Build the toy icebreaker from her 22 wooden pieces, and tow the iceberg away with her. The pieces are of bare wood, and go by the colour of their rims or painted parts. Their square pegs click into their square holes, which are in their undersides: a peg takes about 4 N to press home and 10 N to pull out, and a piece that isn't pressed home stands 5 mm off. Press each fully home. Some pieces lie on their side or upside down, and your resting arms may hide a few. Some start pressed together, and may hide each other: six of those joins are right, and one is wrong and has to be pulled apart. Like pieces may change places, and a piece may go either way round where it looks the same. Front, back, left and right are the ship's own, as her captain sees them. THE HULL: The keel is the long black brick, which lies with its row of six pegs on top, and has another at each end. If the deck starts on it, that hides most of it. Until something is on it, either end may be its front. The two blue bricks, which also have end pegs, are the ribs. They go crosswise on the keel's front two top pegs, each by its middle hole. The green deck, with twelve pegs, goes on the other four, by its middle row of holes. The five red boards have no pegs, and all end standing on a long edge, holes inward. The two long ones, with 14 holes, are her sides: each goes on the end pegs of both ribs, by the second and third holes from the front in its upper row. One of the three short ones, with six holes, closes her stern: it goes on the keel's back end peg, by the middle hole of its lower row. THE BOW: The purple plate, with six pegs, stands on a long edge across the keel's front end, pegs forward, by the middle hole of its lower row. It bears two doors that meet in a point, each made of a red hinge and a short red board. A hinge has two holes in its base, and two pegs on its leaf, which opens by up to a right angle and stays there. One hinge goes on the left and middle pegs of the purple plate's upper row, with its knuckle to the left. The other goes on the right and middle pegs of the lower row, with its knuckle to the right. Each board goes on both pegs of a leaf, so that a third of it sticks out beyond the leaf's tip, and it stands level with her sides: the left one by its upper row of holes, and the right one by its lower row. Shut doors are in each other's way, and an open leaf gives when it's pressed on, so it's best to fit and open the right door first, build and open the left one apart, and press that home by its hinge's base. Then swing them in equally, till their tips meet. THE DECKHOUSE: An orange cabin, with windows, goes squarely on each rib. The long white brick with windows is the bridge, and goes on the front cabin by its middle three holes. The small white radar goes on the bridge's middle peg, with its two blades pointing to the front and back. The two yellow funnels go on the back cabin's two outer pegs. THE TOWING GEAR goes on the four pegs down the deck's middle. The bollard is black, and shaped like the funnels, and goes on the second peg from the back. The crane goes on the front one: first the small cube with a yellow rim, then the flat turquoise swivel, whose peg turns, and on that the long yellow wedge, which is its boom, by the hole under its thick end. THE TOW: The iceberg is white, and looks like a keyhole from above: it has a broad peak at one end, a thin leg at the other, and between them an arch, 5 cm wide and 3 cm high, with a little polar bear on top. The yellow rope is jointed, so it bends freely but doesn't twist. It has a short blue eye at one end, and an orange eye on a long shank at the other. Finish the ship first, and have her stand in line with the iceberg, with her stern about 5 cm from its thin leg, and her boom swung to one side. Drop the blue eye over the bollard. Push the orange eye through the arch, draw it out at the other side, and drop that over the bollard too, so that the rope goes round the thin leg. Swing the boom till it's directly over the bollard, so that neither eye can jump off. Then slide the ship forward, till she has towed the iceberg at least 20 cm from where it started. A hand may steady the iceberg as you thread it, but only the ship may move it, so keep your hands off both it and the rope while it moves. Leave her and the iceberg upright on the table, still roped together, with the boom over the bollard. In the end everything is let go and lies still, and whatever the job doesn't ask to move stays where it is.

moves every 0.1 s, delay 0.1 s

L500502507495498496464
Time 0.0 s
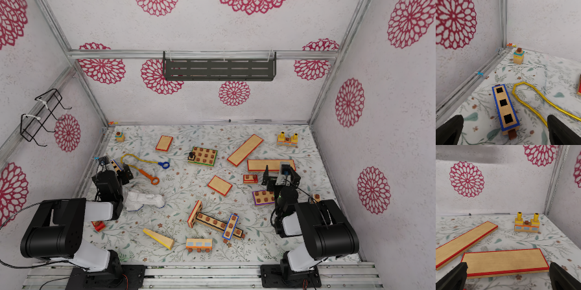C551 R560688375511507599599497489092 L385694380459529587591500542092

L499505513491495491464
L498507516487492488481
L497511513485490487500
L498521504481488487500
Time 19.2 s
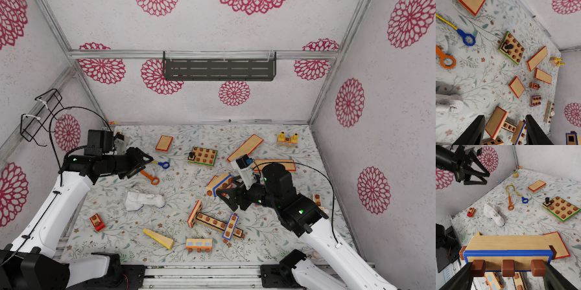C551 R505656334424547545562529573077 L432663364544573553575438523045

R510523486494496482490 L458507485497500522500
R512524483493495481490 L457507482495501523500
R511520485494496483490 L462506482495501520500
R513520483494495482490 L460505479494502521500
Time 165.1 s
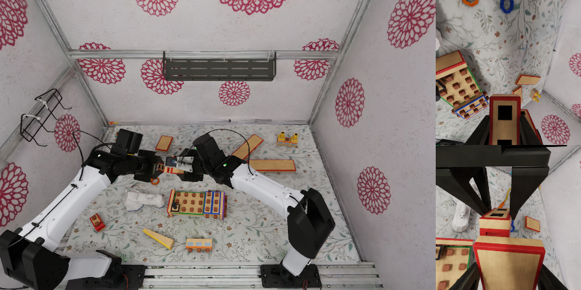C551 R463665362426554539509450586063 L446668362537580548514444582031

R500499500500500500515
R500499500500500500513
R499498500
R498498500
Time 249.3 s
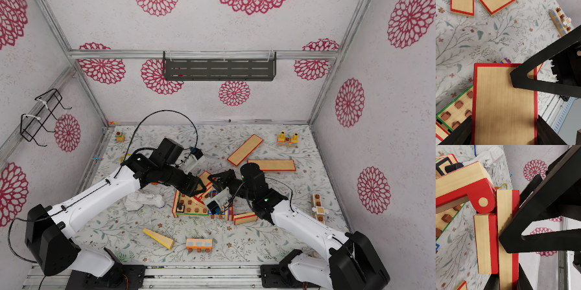C551 R490671351419534547474406523015 L482673346560578515565463434063

hold
hold
R500502499
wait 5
L501500500500500499516
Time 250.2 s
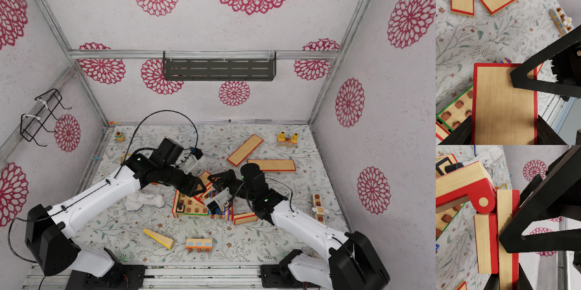C551 R490671351418533547474406522015 L482673346560578515565463434063

L501500500500500499516
L501500500500500499514
R499495501
R497490502 L498502500
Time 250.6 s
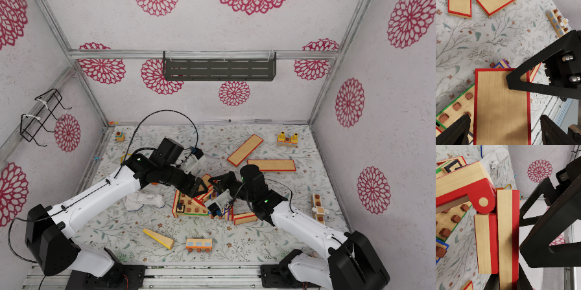C551 R491674350419537546472407525015 L483672345562577515564462433077

R497490502503500502490 L498502500
R498490503 L498502500
R498490504 L497502500
R498490503 L497502500
R498490503 L498502500
R499491503 L492496499
R500494502 L486490499
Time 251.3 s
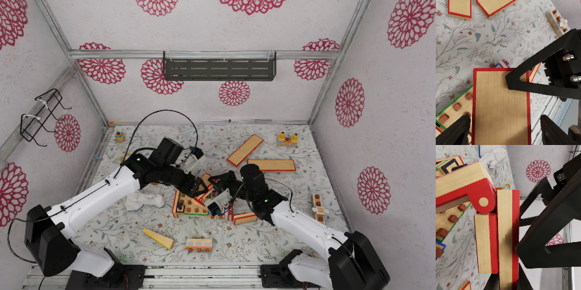C551 R490673351419535546473407524015 L483672345562577515563462433077

R499497501 L481484497500499502500
R500499500 L478479497
L477470491
L475466485
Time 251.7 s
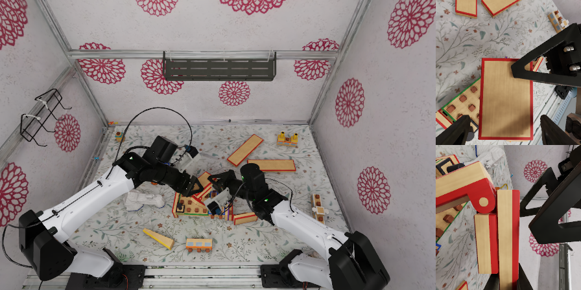C551 R490672351418534547474406523015 L478667345561578517566463434077

L479471483
R507499507494504498490 L478472478
R513497513489508497490 L477474475497502502500
R514498513487509496490 L479478478497502502500
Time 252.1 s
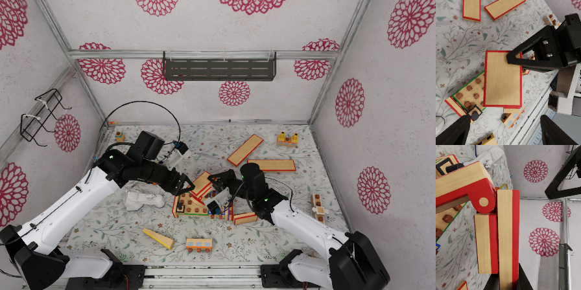C551 R490670352419534547474406523015 L472658341561577518566464434077

R519506512481511495490 L486485484497502502500
R523516509476513493490 L492494490497502501500
R528523508472515493490 L496500494497502501500
R530525506471516493490 L498500497
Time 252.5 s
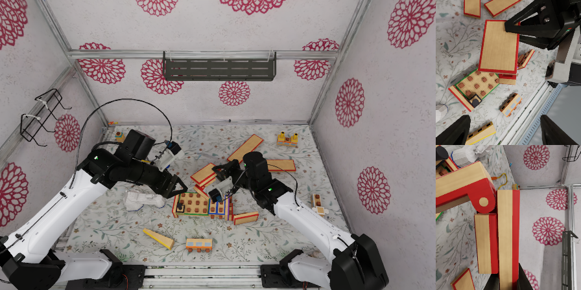C551 R495665357425540552476409535015 L468653337560578518566464434077

R531529502470517493490 L499500498
R531529500469517493490 L499499499
R532531497470517494490
R533532496470518494490
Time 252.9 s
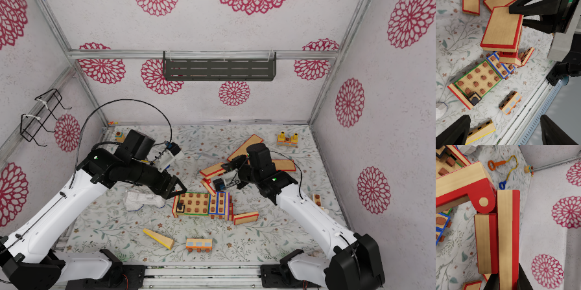C551 R504667361436556553480422559015 L468653336560578516566463434077

R533536493470518494490
R532536492470518494490
R533535490471519495490
R533533488472519495490
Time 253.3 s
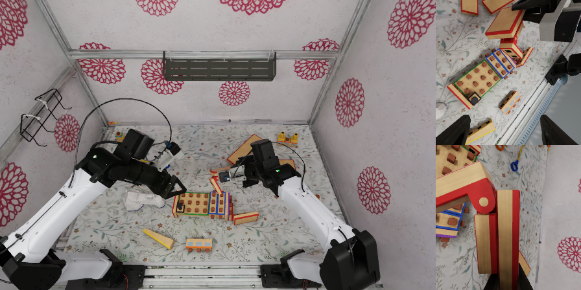C551 R512673362446568549488435575015 L468653336561578515565463433077

R533532485472519495490
R532531484472519496490
R532535482472519496490
R532538480472520496490
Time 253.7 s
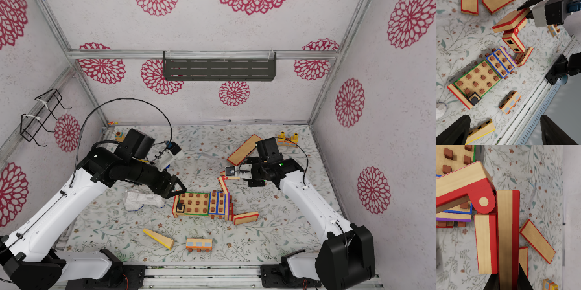C551 R523680362458580543503454589015 L468653336560578515565463434077

R531540478472520495490
R530540477472520495490
R530542474472520496490
R531544471472520496490
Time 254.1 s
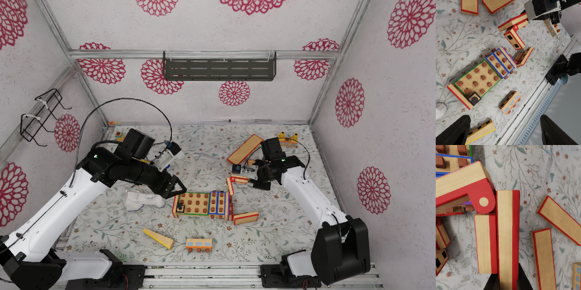C551 R531688360468589533519472594015 L468653336560578515565463434077

R527546469473518496490
R522548467475516496490
R517544468477513497490
R513536471481510497490
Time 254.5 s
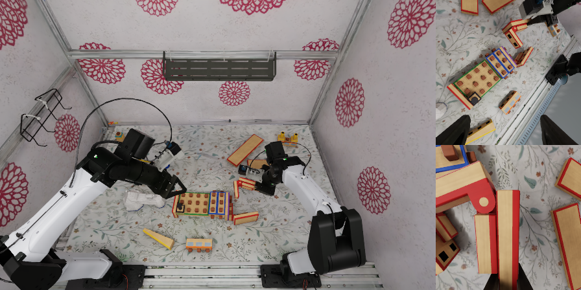C551 R538698356474594523533486593015 L468653336560578515565463434077

R508530476485507498490
R503527478488505498490
R500526480489504499490
R500524481490503499490
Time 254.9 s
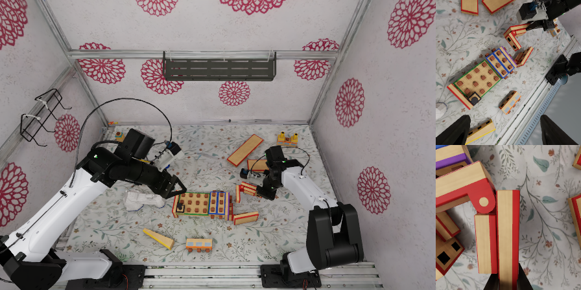C551 R539703355476595520538491592015 L468653336560578515565463434077

R499523482490502499490
R499522482490501499490
R498523481490501499490
R498521480490501499490
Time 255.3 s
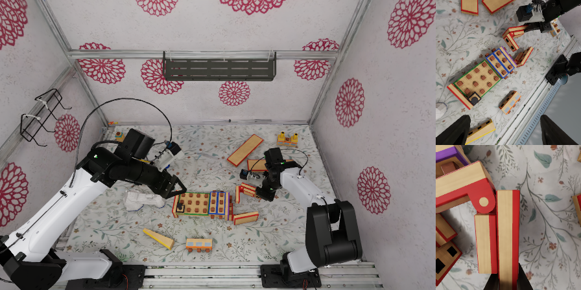C551 R539706355477595519540491591015 L468653336560578515565463434077

R498519479490501499490
R499516480491500499490
R500515480491500499490
R501515480490500499490
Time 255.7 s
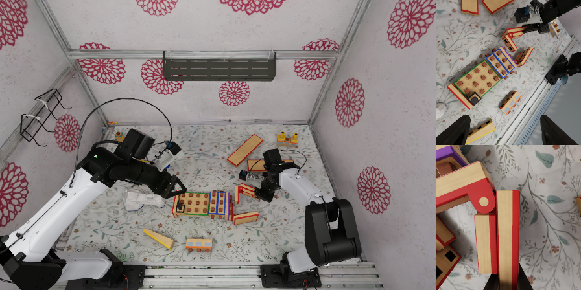C551 R539707355476595519540491591015 L468653336560578515565463434077

R501514479490500499490
R501512481491500499490
R500508485493500499490
R500503491496500500490
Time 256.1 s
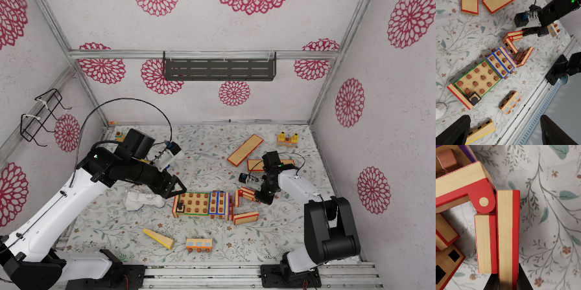C551 R539710351477596514540496591015 L468653336560578515565463434077

R500501495
R500500498
hold
hold
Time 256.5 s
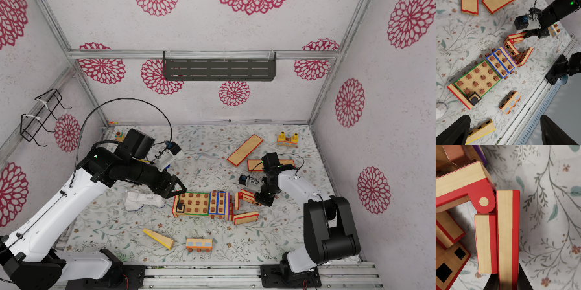C551 R539711350478597512540498592015 L468653336560578515565463434077

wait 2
R497500501
R494502501
R492503500
R492503501
R495502502
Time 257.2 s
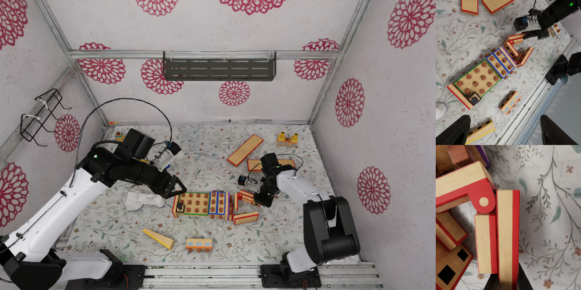C551 R537711349478597511540499592015 L468653336560578515565463434077

R497501504
R498501504
R498501504
R498501504
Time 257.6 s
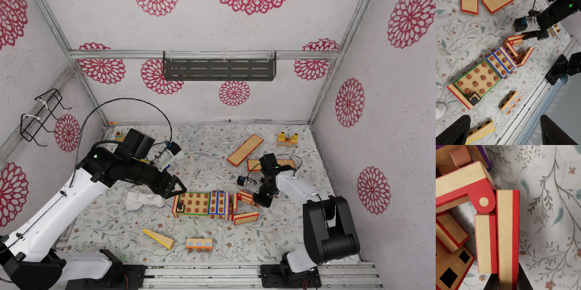C551 R537711349478597511541499591015 L468653336560578515565463434077

R498501503
R498500502
hold
hold
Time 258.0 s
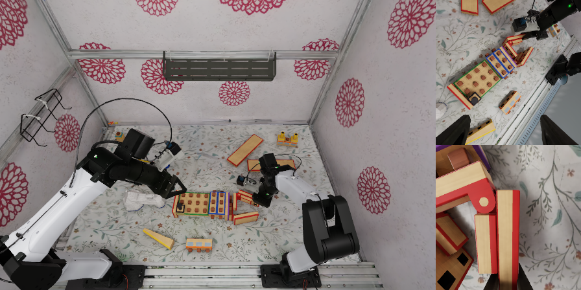C551 R537712350477597512540499592015 L468653336560578515565463434077

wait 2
R501500500
R501500501500501501490
R500500501
R498500501
R497500501
R496500500
R495500501500499501490
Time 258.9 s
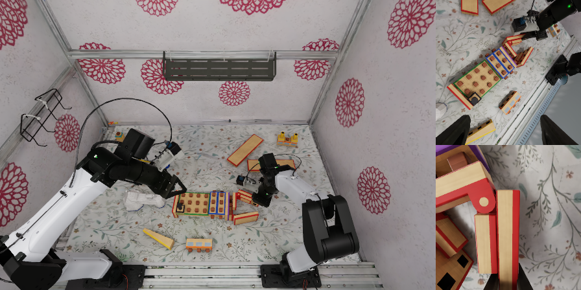C551 R536712350477597512541499591015 L468653336560578515565463434077

R494499501
R493499502
R491498502500499502490
R492498502
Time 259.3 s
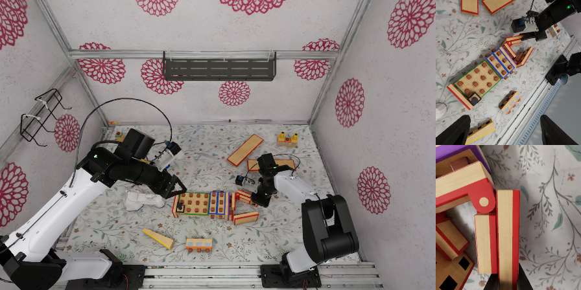C551 R535712350477597512541499591015 L468653336560578515565463434077

R494498502
R495498502
R495498502
R495498502
R495498501
R495498501
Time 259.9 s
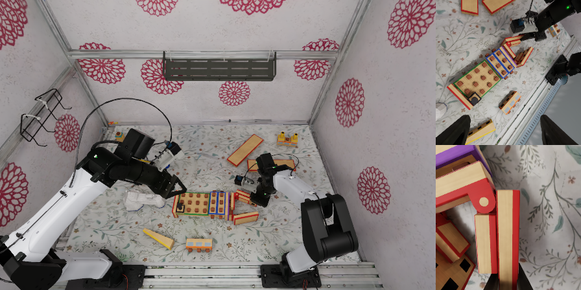C551 R534712350477597511541499591015 L468653336560578515565463434077

R496498501
R496498501
R496498501
R496498501
R497498501
R497498501
R498499501
R498499501
R498499501
R498499501
R498498501
hold
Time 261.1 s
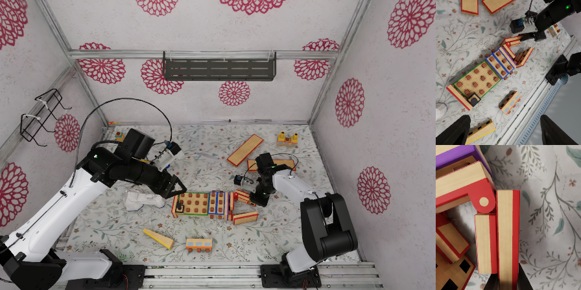C551 R533712350475596511540500592015 L468653336560578515565463434077

hold
R502499501
R503499501
R503499501
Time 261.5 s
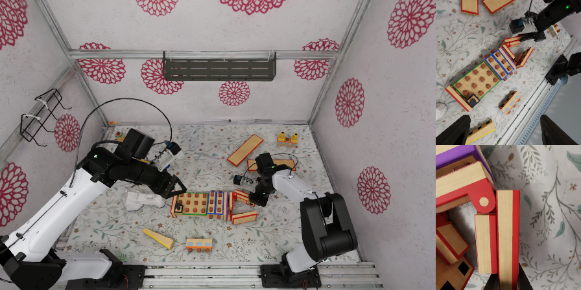C551 R533712350474596511540501592015 L468653336560578515565463434077

R503499501501501499521
R503499501501501499521
R503500501501501498518
R507501500501501496500
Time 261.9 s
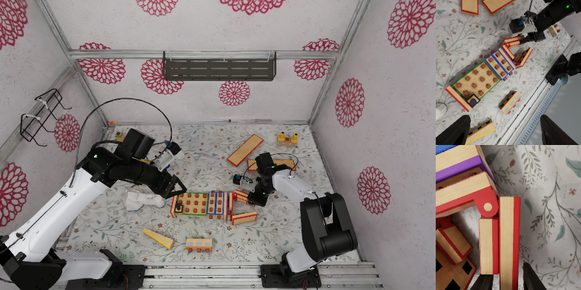C551 R532711351471595511539501592035 L468653336560578515565463434077

R507501500501501496500
R507501500501501496500
R506501500500501496500
R506502499500501497500
R504502499
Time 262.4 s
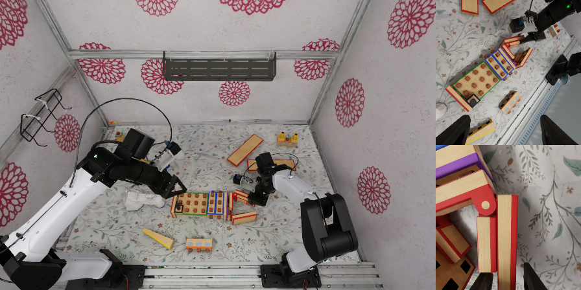C551 R532711351473596512539500592035 L468653336560578515565463434077

R503501500
R502501499
hold
hold
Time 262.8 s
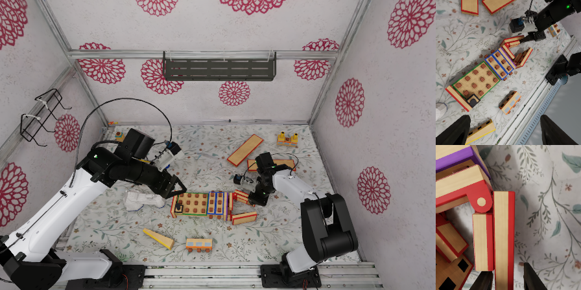C551 R533711351475596512540499592035 L468653336560578515565463434077

hold
R504490499
R507480498
R509470497
R510465496
R500473493496505501500
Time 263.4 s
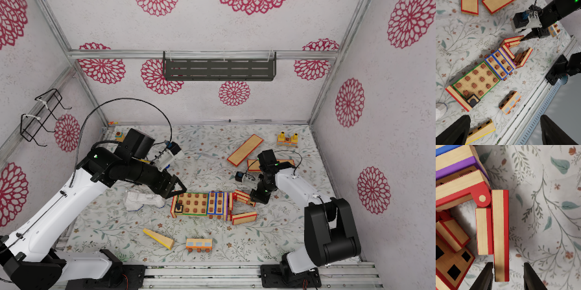C551 R535703352474595515542496591035 L468653336560578515565463434077

R491482490492511502500
R485488490489517502500
R481489491488521503500
R480489493488523503538
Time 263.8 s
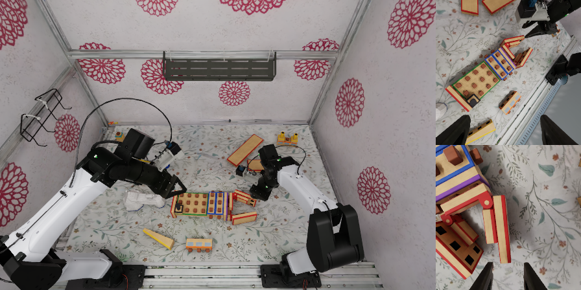C551 R532697351474596514552502585035 L468653336560578515565463434077

R482490494487525503538
R482493494487525502521
R482496494486526502500
R481500493486526501500
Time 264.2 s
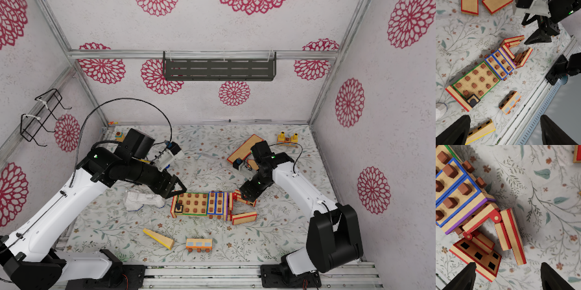C551 R526693350473596512570511571073 L468653336560578515565463434077

R482501493487526501500
R482502494487526501500
R482502494488526501500
R482504495488526501500
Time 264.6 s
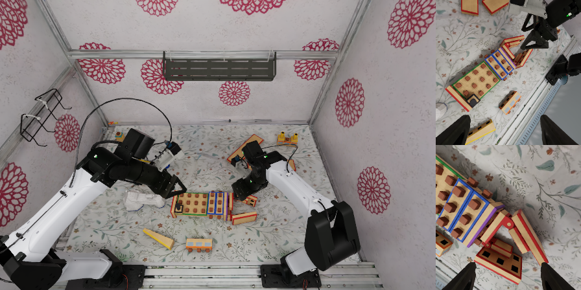C551 R521692348473596509583518553073 L468653336560578515565463434077

R481507495488526500500
R481509495488526500500
R480510496489526500500
R480510496490526500500
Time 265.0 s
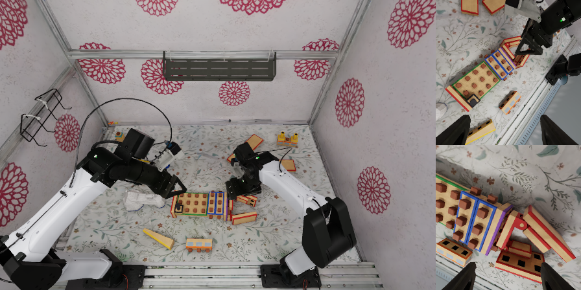C551 R515694345474596504593524527073 L468653336560578515565463434077

R480510496490525500500
R485509499493519500500
R488511502495514500500
R490512503497510500500
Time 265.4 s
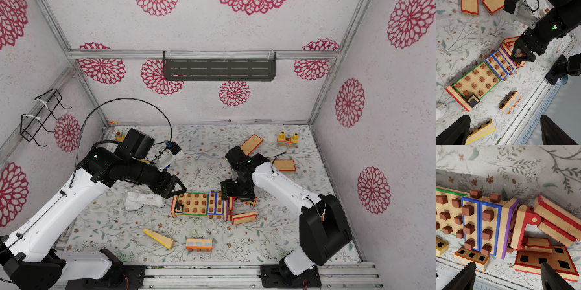C551 R510695343473596502596526506073 L468653336560578515565463434077

R490514502497507500500
R491516500497505499500
R493518499497504498500
R494519498496504498500
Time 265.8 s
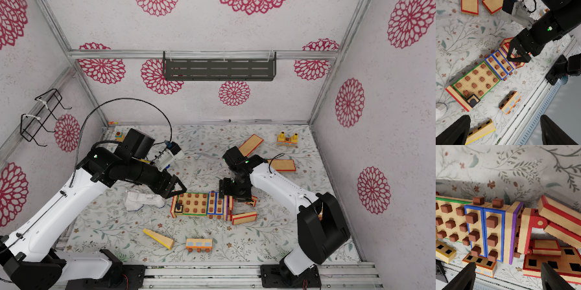C551 R508697344472596503596528499073 L468653336560578515565463434077

R494519498497504498500
R496516499497503498500
R497513499498501498500
R498511500
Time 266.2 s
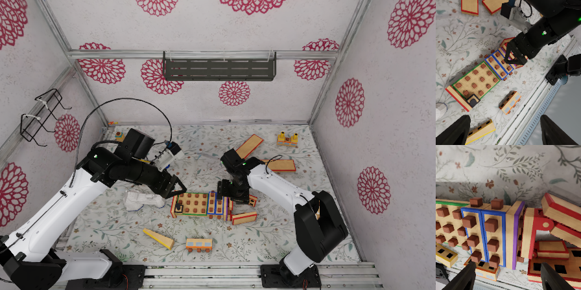C551 R507699343472596503596528495073 L468653336560578515565463434077

R499511499
R499511499
R500511498498499498500
R500509498
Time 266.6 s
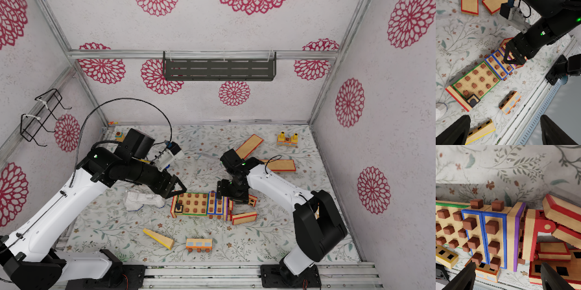C551 R506700343473596502596527495073 L468653336560578515565463434077

R501506499
hold
hold
hold
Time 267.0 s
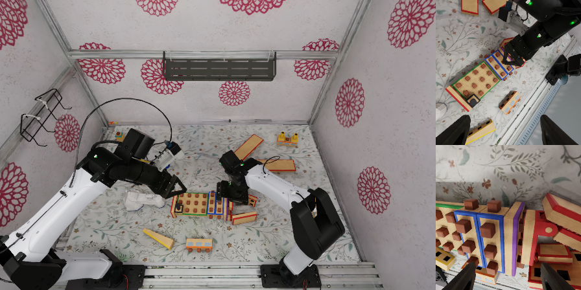C551 R506701343474596501596526495073 L468653336560578515565463434077

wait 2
R499504500
R498508500
R497510500
R496509501
R496508502
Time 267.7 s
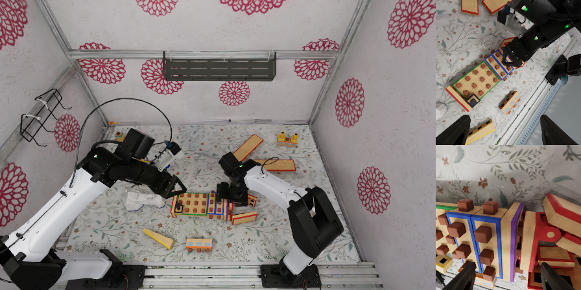C551 R506704343474597500597526495073 L468653336560578515565463434077

R496507503
R496507502
R497504502
R498502502
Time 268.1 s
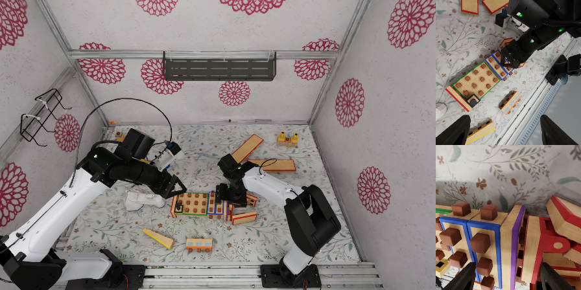C551 R505707343474597500597526496073 L468653336560578515565463434077

hold
hold
R500500500500501500493
R500500500499501500493
